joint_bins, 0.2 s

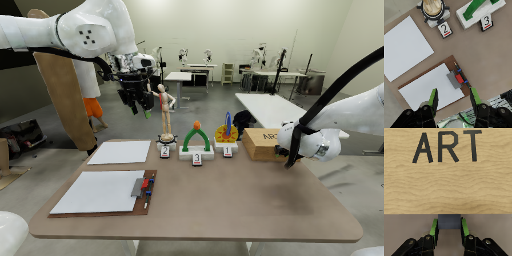R joints -16 -3 12 -147 22 174 -23, 565 -460 65, 51 0 -86, 2 -100 0, 37. L joints -90 -33 50 -112 29 99 -21, 460 202 324, 16 -8 -98, -41 -91 1, 54. Camera -87 5 555, 89 0 -46, 1 -100 1

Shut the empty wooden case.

129 124 127 124 132 128 125 0 128 128 128 128 128 128 128 168
